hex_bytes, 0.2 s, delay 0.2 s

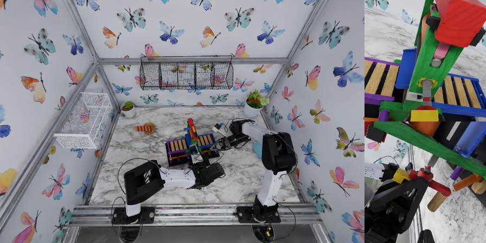R 161 734 407, -92 29 -26, 13 86 50, 0. L 76 744 396, -10 26 96, 94 -29 18, 19. Camera 881, 0 78 63, 100 0 0

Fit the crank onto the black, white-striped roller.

800800800800800800FFF7FA7FB803800800800FFF
